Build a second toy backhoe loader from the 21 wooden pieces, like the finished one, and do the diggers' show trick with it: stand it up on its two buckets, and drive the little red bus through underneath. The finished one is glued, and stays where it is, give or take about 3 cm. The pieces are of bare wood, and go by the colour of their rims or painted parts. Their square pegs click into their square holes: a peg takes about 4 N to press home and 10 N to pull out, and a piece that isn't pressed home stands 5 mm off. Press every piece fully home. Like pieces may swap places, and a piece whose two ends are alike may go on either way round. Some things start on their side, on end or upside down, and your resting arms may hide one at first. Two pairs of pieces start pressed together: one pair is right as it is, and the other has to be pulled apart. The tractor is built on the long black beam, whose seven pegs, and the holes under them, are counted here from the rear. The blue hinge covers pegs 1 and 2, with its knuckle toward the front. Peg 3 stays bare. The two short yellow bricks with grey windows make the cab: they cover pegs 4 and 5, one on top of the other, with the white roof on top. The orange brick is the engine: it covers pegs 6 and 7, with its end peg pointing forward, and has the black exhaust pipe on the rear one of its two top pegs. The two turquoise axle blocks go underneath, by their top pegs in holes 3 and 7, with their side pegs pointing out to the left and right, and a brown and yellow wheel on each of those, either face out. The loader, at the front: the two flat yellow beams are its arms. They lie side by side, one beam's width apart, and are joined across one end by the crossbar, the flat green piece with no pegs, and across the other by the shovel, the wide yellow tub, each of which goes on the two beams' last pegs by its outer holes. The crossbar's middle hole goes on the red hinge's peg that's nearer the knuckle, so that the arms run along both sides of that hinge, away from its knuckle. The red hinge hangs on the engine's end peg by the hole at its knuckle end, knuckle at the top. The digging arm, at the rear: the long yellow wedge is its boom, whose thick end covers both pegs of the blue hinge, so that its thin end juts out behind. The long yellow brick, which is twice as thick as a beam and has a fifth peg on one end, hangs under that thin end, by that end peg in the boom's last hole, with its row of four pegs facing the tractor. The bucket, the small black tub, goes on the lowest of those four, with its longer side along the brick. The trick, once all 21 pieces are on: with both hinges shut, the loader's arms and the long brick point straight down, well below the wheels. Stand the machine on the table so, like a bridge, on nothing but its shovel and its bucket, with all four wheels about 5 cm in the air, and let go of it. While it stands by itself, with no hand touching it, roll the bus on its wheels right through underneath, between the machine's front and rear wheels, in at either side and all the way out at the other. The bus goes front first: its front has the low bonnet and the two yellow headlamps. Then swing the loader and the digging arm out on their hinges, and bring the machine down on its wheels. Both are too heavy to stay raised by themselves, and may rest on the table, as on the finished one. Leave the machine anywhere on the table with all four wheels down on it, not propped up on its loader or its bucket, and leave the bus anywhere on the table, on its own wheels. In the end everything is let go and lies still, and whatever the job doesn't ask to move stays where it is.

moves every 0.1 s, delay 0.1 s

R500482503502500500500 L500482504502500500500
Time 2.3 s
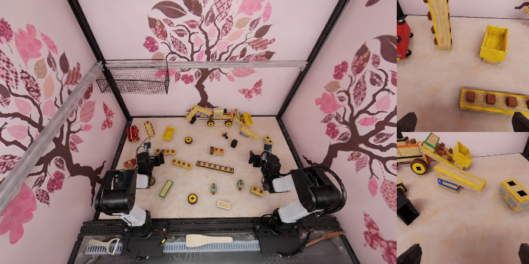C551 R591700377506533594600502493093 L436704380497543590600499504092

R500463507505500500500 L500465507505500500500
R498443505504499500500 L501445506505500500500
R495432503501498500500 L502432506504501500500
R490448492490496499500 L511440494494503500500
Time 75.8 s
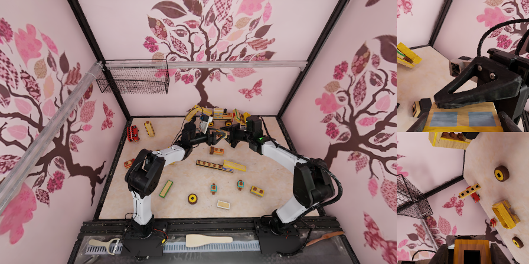C551 R533667390424539553510587451058 L533666384594510533533450420063

L500492504503498499490
L500492504503498499490
L500492504503498499490
L500492504503498499490
L500493504503498499490
R507494495500500500500 L500493504503499499490
R513489490 L500493504
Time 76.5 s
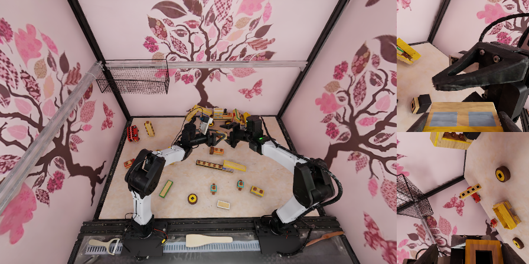C551 R533667390425539553510587451059 L533666384594510533533450420063

R518487485 L500493503
R523486481 L500494503
R526487477 L498497499496497503490
R528490473 L496503495490494506490
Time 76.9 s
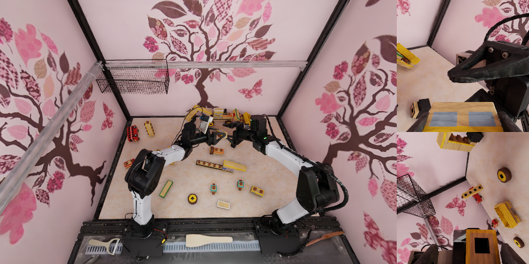C551 R537662389426538555510588453059 L534664384594509533533451419063

R522508464496499494532 L496503493486493509490
R514529456491499487532 L497495491486493509490
R507537462489499487517 L497489493491495507490
R507545464488500484500 L496494494490495508490
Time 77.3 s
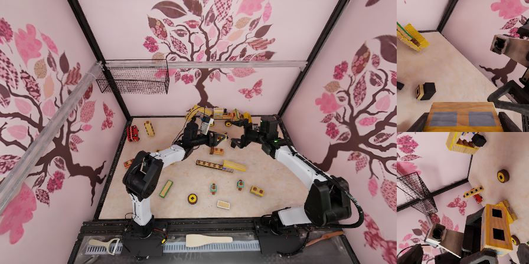C551 R545658381429541557515588455090 L533668383590524537544444430063

R509551464488501481500 L494503493487494510490
R509548466488501483500 L495504492489495509490
R511546463489501481500 L495507490488495510490
R515546462489501480500 L495510490487495511490
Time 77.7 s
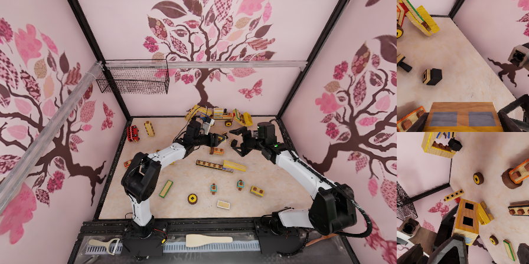C551 R546667374437554555527582450090 L532673382584538538554441440063

R514543464490500482500 L496506492489496510490
R518545462489500480500 L495506491489496511490
R520547459489499478500 L494509490487495512490
R518543461489499481500 L495509491489496511490
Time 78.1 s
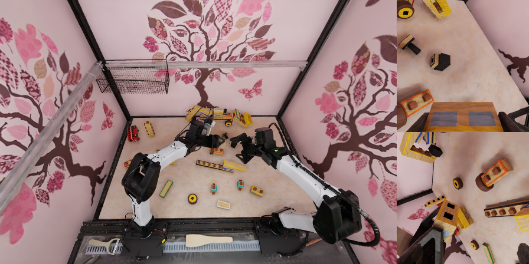C551 R548673367445565554538576447090 L531676381579550536562441447063

R521543459489498480500 L494514490488496513490
R524543457489498478500 L493519489486495515490
R523540460489498480500 L494520490487496514490
R525540458489497479500 L493525489486495515490
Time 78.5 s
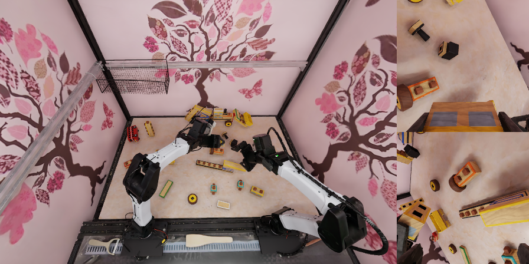C551 R552681357457576549553565446090 L530678379570564534571446456063

R529541456488497478500 L491528487485495517490
R526539459489497480500 L492524489487496515490
R528538457488496479500 L492524488486496516490
R531538455488495477500 L490525486485495518490
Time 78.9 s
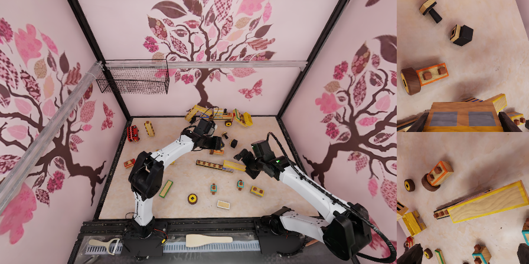C551 R557687349469584545564554445090 L529684377559576529580452463063

R528535459488496480500 L491521488487496516490
R532535457488496478500 L489524485487496518490
R535535455487495476500 L487526483486496520490
R531533459488496479500 L488522485488496517490
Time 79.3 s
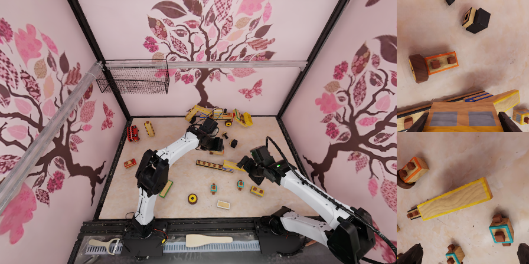C551 R562692342481589540575540447090 L529688375546586523587462468063

R535532457487495477500 L486524483487496519490
R539532454486494475500 L484526481486496521490
R534528460487495479500 L486521485488496518490
R537527458487494478500 L485523482487496520490
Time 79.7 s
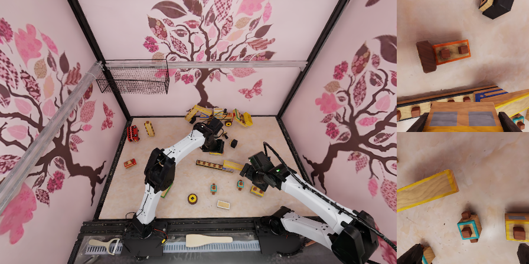C551 R568697334493593535584524451090 L528693373532593517592473471063

R538525459487494477500 L482524480486496522490
R534524462488495480500 L483520482489497519490
R531527469488497483500 L481524480488497521490
R528529476490499486500 L479525478488498522490
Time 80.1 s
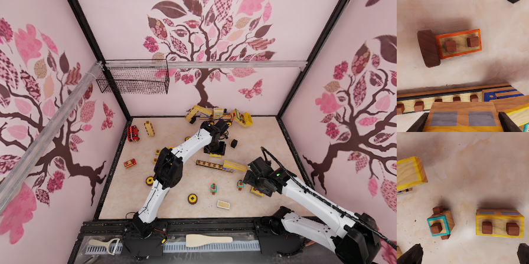C551 R573700329503595531589512455090 L527698371518598510595485473063

R524527479490500488500 L483521483490497519490
R519521482492501491500 L482522482490497515490
R516515485493501493500 L481519482491497511490
R515514485493502493500 L482517485493497509490
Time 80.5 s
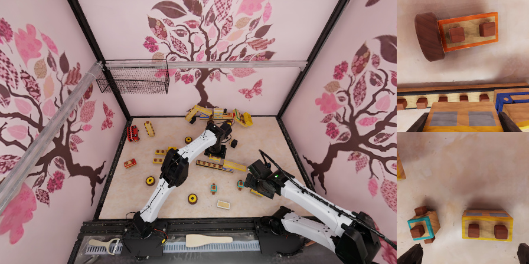C551 R575703327506595530590508457090 L527702369508600506596494473063

R516514484493502493500 L484518487494497508490
R516514483492502493500 L485518487494497507490
R514512485493502494500 L487513489495497506490
R510507489495502496500 L489512489495497505490
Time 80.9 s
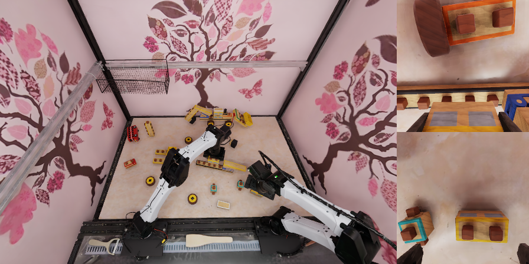C551 R577705325510596526590503456090 L525706368505600503596496473063

R506504493497501497500 L490510489495497505490
R503502496 L490509489495498505490
R501501498 L490508488495498506490
L490508487495498506490
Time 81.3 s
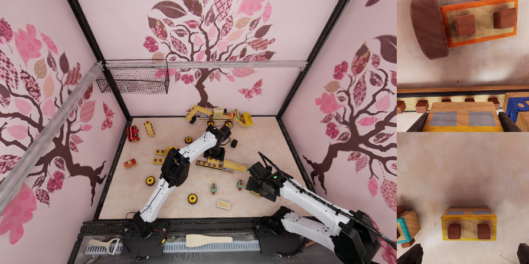C551 R579706323513596524590499456090 L525707368505600504596496473063

L491509487495498506490
L491509487495498506490
L491509487495498506490
L490509488495498506490
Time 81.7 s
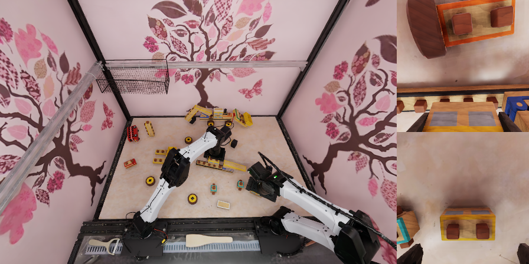C551 R579706323513596523589499455090 L526707368505600504596496473063

L489509488495497506490
L489509489495497505490
L489509489495497506490
L490508490495498505490
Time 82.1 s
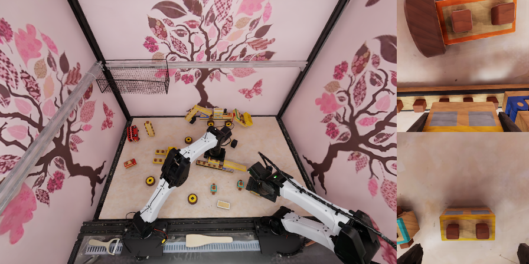C551 R579706323513596523589499455090 L525708367504600503596497474063

L492505492497499504490
L495504494497499503490
L496503496
hold
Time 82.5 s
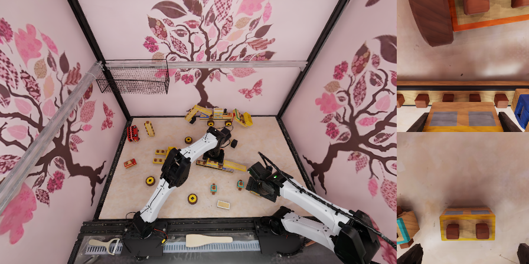C551 R579706323513596523589499455090 L523709365500600499597500475063

hold
L501499501
L502499502
L502499502
L502499502
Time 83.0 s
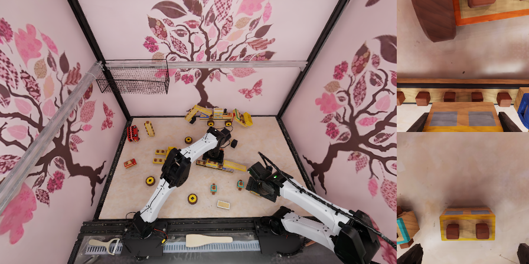C551 R579706323513596523589499455090 L523709365499600499597500475063

L502498502
L501497501
L501498501
hold
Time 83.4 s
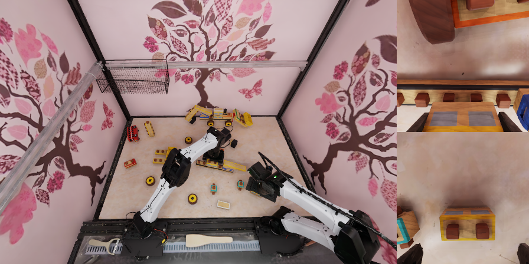C551 R579706323513596523589499455090 L523709365500600499597500475063

hold
L500499502
L499500505
L498501506
L498503505501501499490
L498504502
L498505502
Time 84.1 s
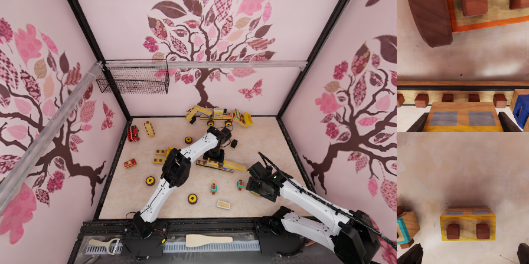C551 R579706323513596523589499455090 L524709366501600500597499475063

L497505501
L497505501
L496505500
L497503500
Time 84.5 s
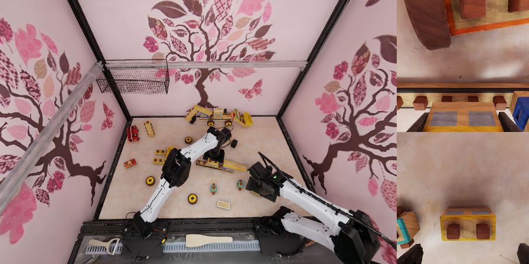C551 R579706323513596523589499455090 L524710366501600500597499475063

L498501501
L500499502
hold
L500500500
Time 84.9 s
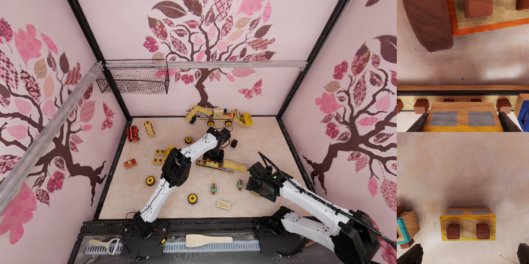C551 R579706323513596523589499455090 L523710366501600500597499474063

hold
hold
L500500499
hold
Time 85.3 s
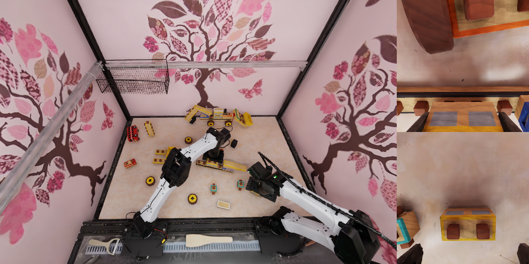C551 R579706323513596523589499455090 L523711366501600500597499474063

hold
hold
L500499499
hold
L500500499
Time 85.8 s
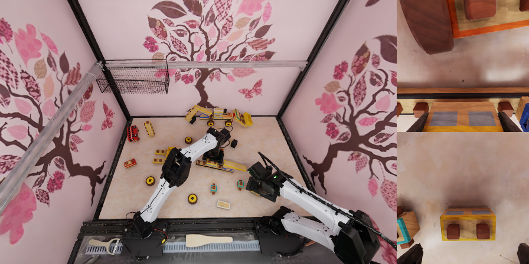C551 R579706323513596523589499455090 L523711366501600500597499474063

hold
L500500500
L500500500
L499508499499500501490
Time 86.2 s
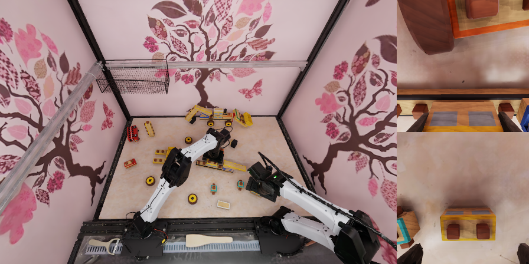C551 R579706323513596523589499455090 L523712366500600500597500474063

L498516498498500502490
L497521497497500503490
L495526495496500504490
L495525495496500504490
L495525495496500504490
L495524495496500504490
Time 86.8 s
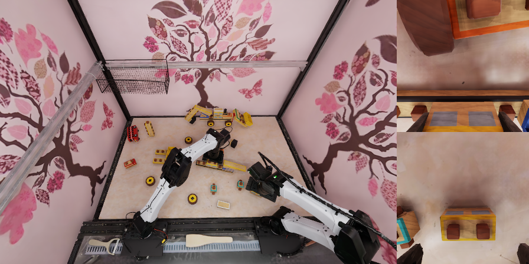C551 R579706323513596523589499455090 L523713366501600500597499475063

L495523495496500504490
L495523495496500504490
L495522495496500504490
L495522495496500504490
L495522495496500504490
L495522495496500504490
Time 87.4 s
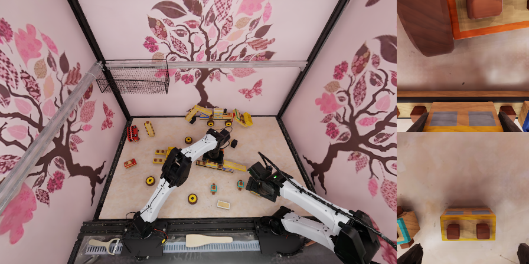C551 R579706323513596523589499455090 L523713366501600500597499475063

L495521495496500504490
L495521495496500504490
L495520495496500504490
L499509499499500502490
L503497502501500499490
L502495501
L501493501
L501493501
L501494501
L501494501
L501494501
L501494501
L501494501
L501494501
L501494501
L501494501
L501494501
L501494501
L502495501
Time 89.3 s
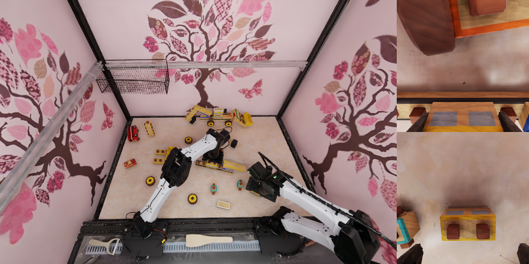C551 R579706323513596523589499455090 L523713366500600499597500475063

L503495502
L504496503
L503496503
L503497502
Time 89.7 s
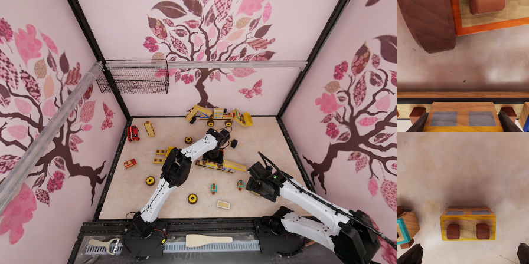C551 R579706323513596523589499455090 L523712366500600500597500475063

L502498501
hold
R501504501 L502502500500501500490
R502508502 L503506499
R502513503 L502506499500501500517
R502515505 L501506499500501500517
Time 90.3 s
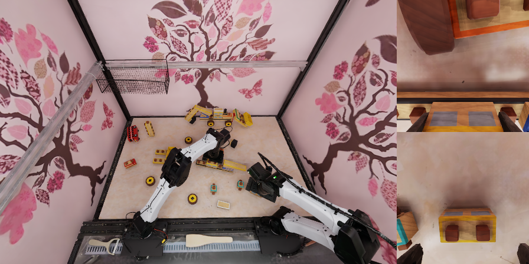C551 R579709323513596523589498455090 L523712366501600500597499475065

R502516507 L500506499500500501514
R501516509 L499506498
R500512508 L498496500499500501500
R499509508 L498488501500499500500
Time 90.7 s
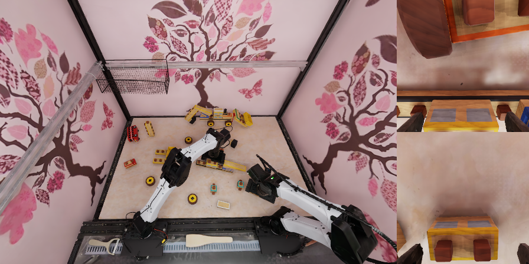C551 R580713324514597522589497454090 L524712367502600501597499475078

R498505507502499502500 L498484502
R499503505 L496485498
R499502503 L494486495498500502500
R499501502 L494488494497500503500
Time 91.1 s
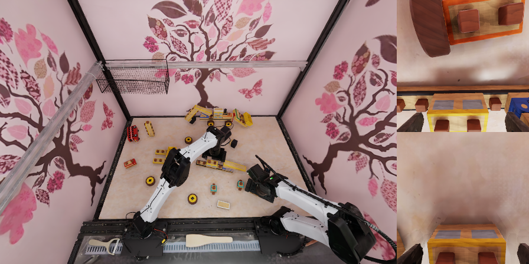C551 R580715325514596524589498455090 L525707368503600503597497475078

R500501501 L494492495497500503500
R500502501 L495494495498500502500
L494499494497500503500
L493499494496500503500
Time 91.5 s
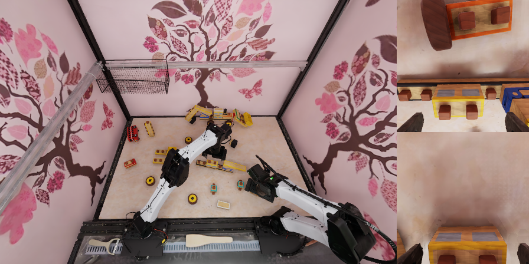C551 R580716326513596524589499455090 L524702367503600503597497474078

L494496495497500503500
L496498496497500503500
L495503496497500503500
R500501500 L495508496497500503500
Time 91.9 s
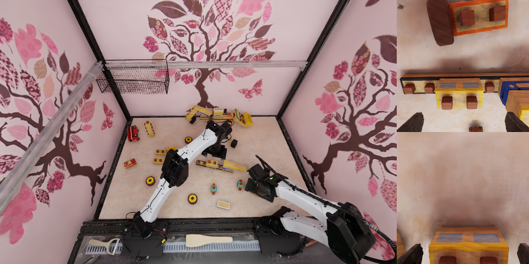C551 R580716326513596524589499455090 L524699367504600503597497474078

L495512496496500504500
L495512496496500504500
R500501500 L495512496496500504500
L496512497497500503500
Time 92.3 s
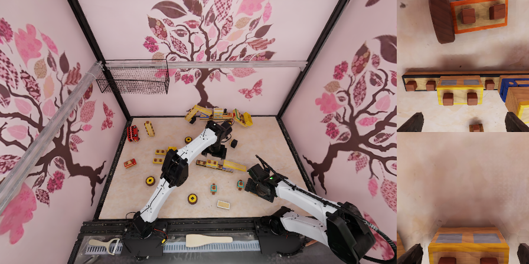C551 R580716326512596524589499455090 L524698367503600502597498474078

R500501500500500500460 L497512499498500502500
R500500500500500500460 L498511499
R500500500500500500477 L498511499
R500500500500500500487 L499508500
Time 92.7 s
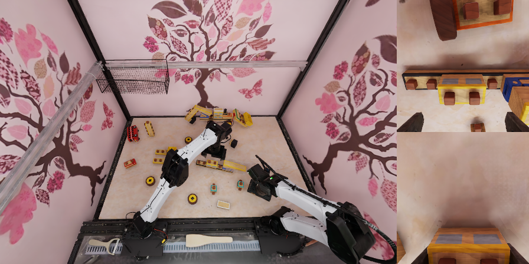C551 R580716326512596524589500455063 L523699366502600501597499475078

R500500500500500500487 L500504501
R500500500500500500487
hold
hold
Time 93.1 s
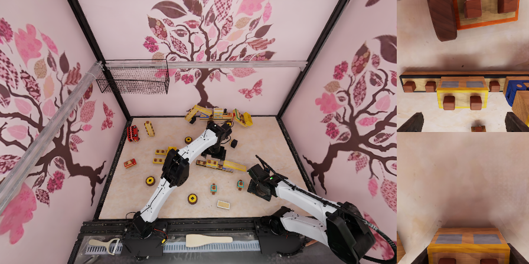C551 R580716326512596524589499455063 L523701366501600500597499474078

hold
hold
R498486504502500501490 L491493500501498499500
R496471508504500502490 L483487500502497497500
R496471509505500502490 L484483501503497497500
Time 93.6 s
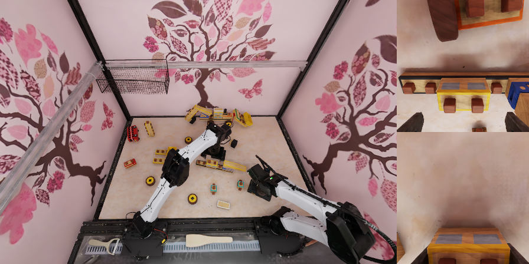C551 R580715326512596524589499455063 L520705365498600497597501476078

R493463511504500502490 L480468504507495493500
R494462507500499500490 L476462505509494491500
R494462506 L472466501507494492500
R492460507499498499490 L471467504508493492500
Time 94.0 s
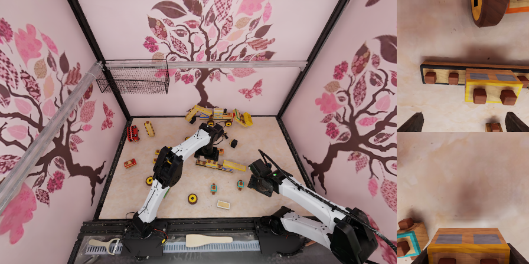C551 R578703330510595528589504455063 L510700364500600499598500482079

R491460506498498499490 L471470505508493492500
R490458507498498499490 L469473501507493493500
R484460512499497499490 L467471501508493492500
R481464515498497499490 L466470502508493492500
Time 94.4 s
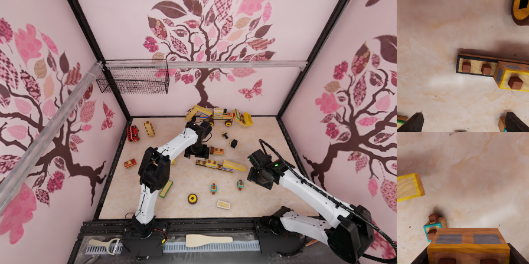C551 R575693334510596528590503456063 L499696365503600503599498490079

R479468517498497499490 L467470502508493492500
R475473521499497499490 L467471502508494493500
R471477522500496500490 L467474500507494494500
R469481523501496500490 L468475499507494494500
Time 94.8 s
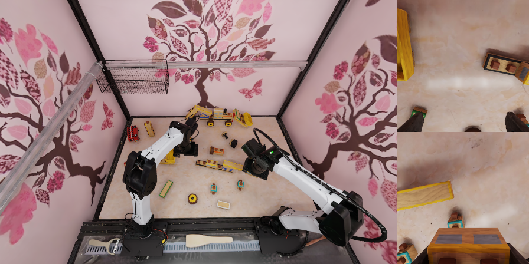C551 R566684342510596526592501461063 L484690365506599509600494500079

R467486524501497501490 L468475499507494494500
R465489525502498501490 L467475499507495494500
R464491525502498501490 L469476499507495494500
R462494524502498501490 L473478499507496495500
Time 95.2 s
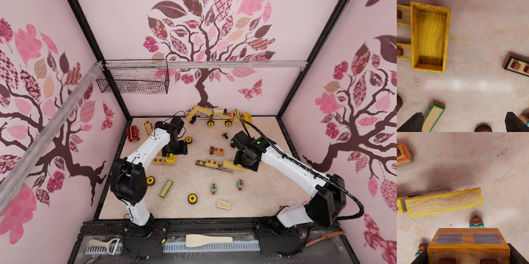C551 R557683349509596526594500465063 L472686365507599512599492508079

R461495525502498501490 L478480499506497496500
R461497524503498502490 L482482499506498496500
R461500523503498502490 L486484499505498496500
R460502521503498502490 L488485498505499496500
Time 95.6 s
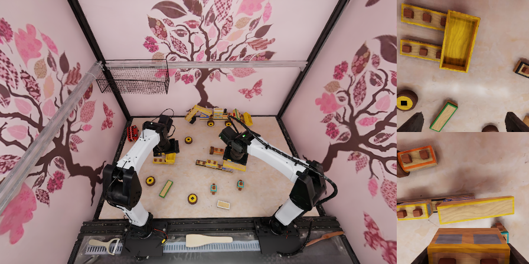C551 R545684357508596525595500470063 L462683364507598516599491514079

R458502521503498502490 L491485499505499496500
R456504521503498502490 L497487499504500497500
R456506519503498502490 L501488499504501497500
R460507517504498502490 L505489499503502497500
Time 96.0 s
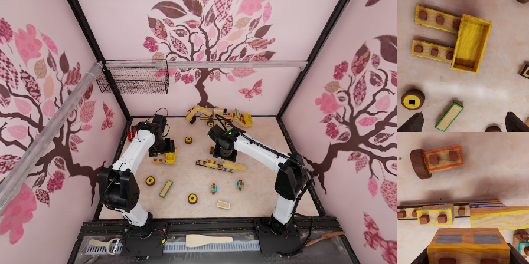C551 R532689363507597525596500474063 L458682365507598517598490516079

R465509513504499502490 L505489499503502497500
R471509511504500502490 L505489499503501497500
R475507510504500502490 L504489499504501497500
R483507508503501502490 L504489499503501497500
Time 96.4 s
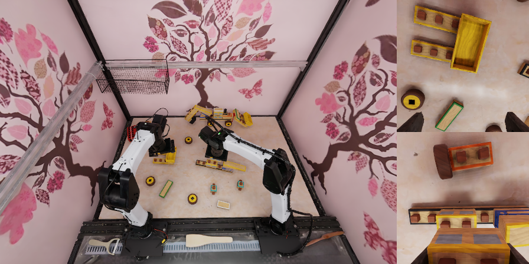C551 R524694366507597525597499476063 L459681364508598517598489515079

R490506505503501501490 L503492500503501498500
R494505503503501501490 L502496500
R496506501
R498508499
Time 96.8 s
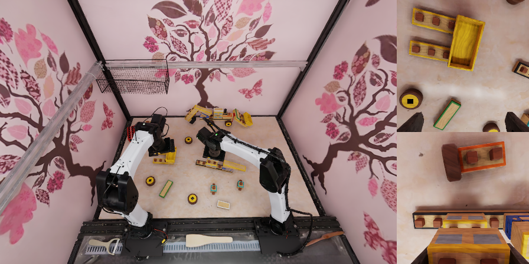C551 R523697367506597525597500477063 L459679364510598519598487514079

R498507499501501499490
R497504499
R496502499
R496502498
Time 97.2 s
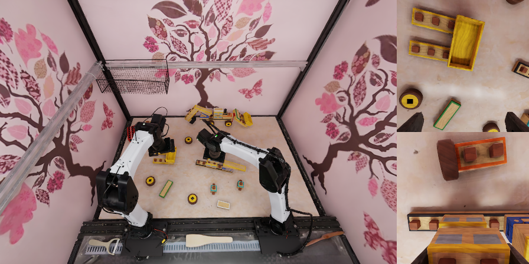C551 R523699366506597525597500477063 L459679364510598519598487514079

R496502498
R495502497
R495502498
R496502498
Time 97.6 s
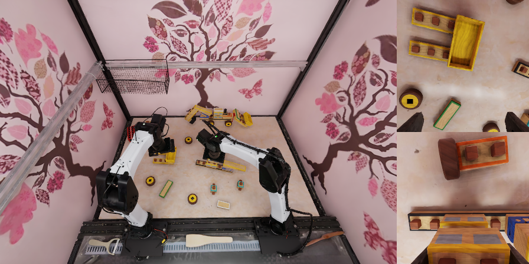C551 R522699366506597525597500477063 L459679364510598519598487514079

R496502498501500499490
R496502498
R497502498
R497502498
R497502499
R497501499
R497501499
hold
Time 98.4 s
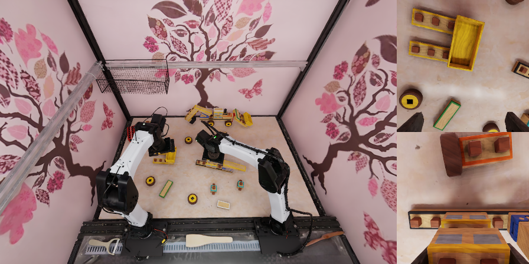C551 R521700365506597525597500478063 L459679364510598520598487514079

R500499502
R501499502
R501499502
R501499501
